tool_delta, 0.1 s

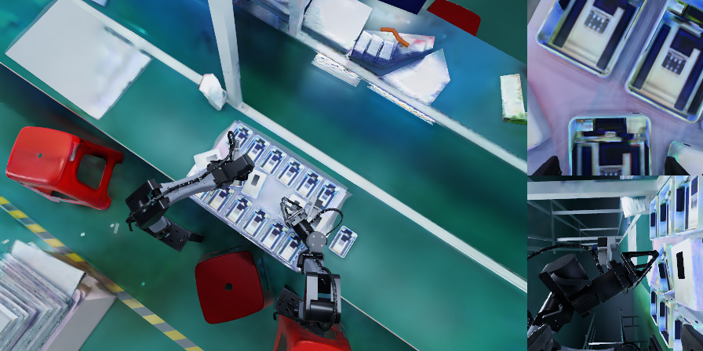R 77 1187 173, -58 2 81, -1 100 -3, 92. L -102 1270 329, 10 89 45, 99 -5 -14, 74. Camera 1317, 0 97 22, 100 0 0

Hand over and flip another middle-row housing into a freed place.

R500500500500500500501 L499498501501500500499
